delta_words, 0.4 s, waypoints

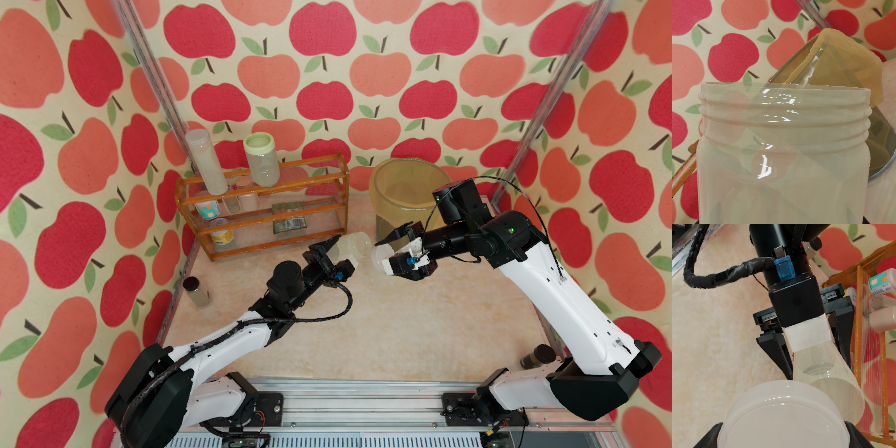R 109 527 359, -77 62 14, -35 -60 72, 63. L 18 608 439, 67 -2 74, 52 72 -46, 63. Camera 883, 0 76 65, 100 0 0

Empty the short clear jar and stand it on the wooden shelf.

R right 18 up 18 near 34 ccw 3 close 15 L right 4 up 29 away 44 tipaway 5 ccw 1 tipleft 8 close 16
